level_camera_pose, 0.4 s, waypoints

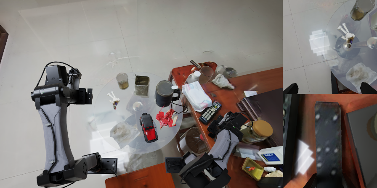R 433 808 220, 24 92 30, 77 1 -64, 35. L -269 599 315, 1 90 44, 100 -1 1, 92. Camera 898, 2 87 48, 100 -2 0
R608702305524592530577501436035 L433650329501590544600499501092

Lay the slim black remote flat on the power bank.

R608695305524592531577501436026
